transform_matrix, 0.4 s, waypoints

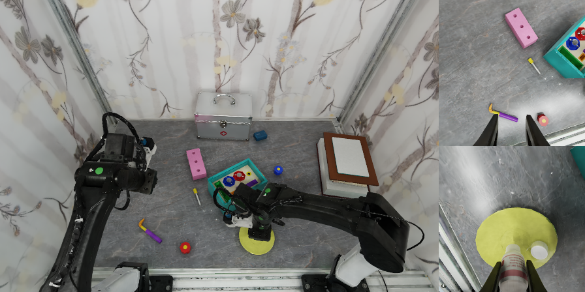R 157 -69 70, 0 3 -100, 98 -18 0, 28. L 249 264 255, 48 -17 -86, -28 -96 4, 31. Camera -127 59 881, 63 -1 -78, -1 -100 0
right matrix: 0.182 0.983 0.002 0.157 0.983 -0.182 0.029 -0.069 0.029 -0.003 -1.000 0.070; gripper: 0.028
left matrix: 0.831 -0.282 0.479 0.249 -0.226 -0.959 -0.173 0.264 0.508 0.036 -0.861 0.255; gripper: 0.031

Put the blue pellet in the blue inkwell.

right matrix: 0.163 0.987 -0.001 0.154 0.987 -0.163 -0.007 -0.074 -0.007 0.000 -1.000 0.065; gripper: 0.000
left matrix: 0.810 -0.322 0.489 0.243 -0.278 -0.947 -0.163 0.267 0.515 -0.004 -0.857 0.263
